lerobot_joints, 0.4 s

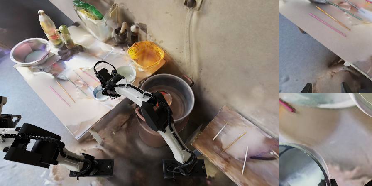R joints 47 137 118 -47 8 47, 404 165 67, 38 21 -90, 0 -97 -22, 6. L joints 81 97 96 -84 44 84, 165 522 252, 70 -5 -71, -8 -100 -1, 34. Camera -90 10 877, 52 -1 -86, 0 -100 2
{"right_j1.pos": 46.6, "right_j2.pos": 136.9, "right_j3.pos": 118.1, "right_j4.pos": -46.6, "right_j5.pos": 7.9, "right_j6.pos": 47.3, "right_grip.pos": 6, "left_j1.pos": 80.7, "left_j2.pos": 97.1, "left_j3.pos": 96.4, "left_j4.pos": -84.4, "left_j5.pos": 44.1, "left_j6.pos": 83.8, "left_grip.pos": 36}

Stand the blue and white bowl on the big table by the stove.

{"right_j1.pos": 46.5, "right_j2.pos": 139.2, "right_j3.pos": 118.8, "right_j4.pos": -47.5, "right_j5.pos": 7.8, "right_j6.pos": 47.3, "right_grip.pos": 0, "left_j1.pos": 80.7, "left_j2.pos": 97.1, "left_j3.pos": 96.4, "left_j4.pos": -84.4, "left_j5.pos": 44.1, "left_j6.pos": 83.8, "left_grip.pos": 37}
